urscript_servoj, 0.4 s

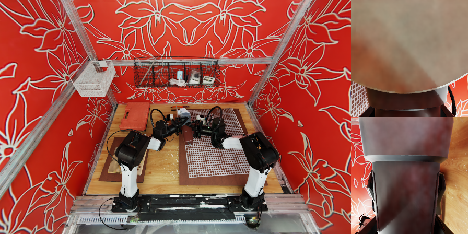R joints 23 108 51 53 -52 91, 373 -3 174, 26 96 -6, -8 -4 -100, 54. L joints -26 114 52 63 35 -95, 418 0 171, 50 -86 2, 5 5 100, 57. Camera -136 63 872, 65 1 -76, 0 -100 -1
servoj([0.4070, 1.8814, 0.8838, 0.9190, -0.9119, 1.5839]) # right
rq_move(111) # right
servoj([-0.4525, 1.9867, 0.9037, 1.1078, 0.6025, -1.6521]) # left
rq_move(103) # left

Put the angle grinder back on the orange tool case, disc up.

servoj([0.3854, 1.8966, 0.8727, 0.9583, -0.9654, 1.5942]) # right
rq_move(219) # right
servoj([-0.4492, 1.9771, 0.8938, 1.1879, 0.6097, -1.6550]) # left
rq_move(208) # left
